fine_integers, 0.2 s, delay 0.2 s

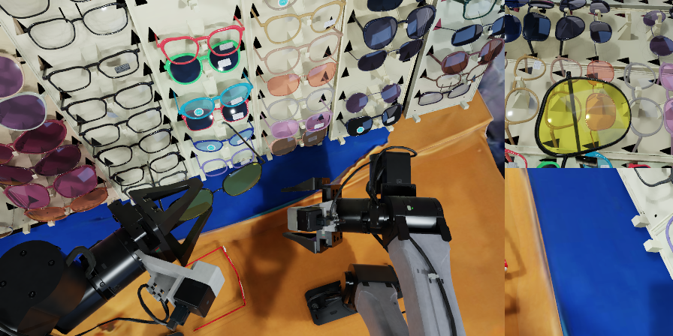R 173 -128 168, 39 79 -47, 91 -25 33, 77. L 179 10 373, 43 -89 -17, -39 -2 -92, 45. Camera 47 -21 801, 34 -10 -94, -28 -96 0
17286,-12823,16813,-17718,-16416,-13538,7695,17886,1016,37315,-9420,21658,-19969,4512

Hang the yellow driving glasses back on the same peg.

18320,-16849,21007,-20233,-15122,-14915,7798,17884,1015,37319,-9393,21649,-19984,3862
